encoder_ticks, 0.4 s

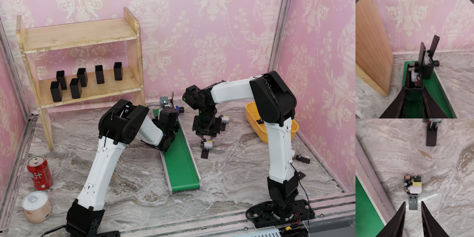R joints 31 106 76 -49 16 51, 351 -154 68, 30 -14 -94, -39 -92 1, 31. L joints -41 133 76 41 -36 -9, 502 -7 74, 97 -8 -23, -8 -100 -1, 28. Camera -587 152 852, 80 -16 -58, -20 -98 0
2399,3250,2909,1496,2229,2630,31,1583,3566,2910,2516,1643,1942,28

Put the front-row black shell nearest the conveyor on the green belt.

2399,3250,2909,1496,2229,2630,31,1585,3567,2913,2511,1631,1943,22
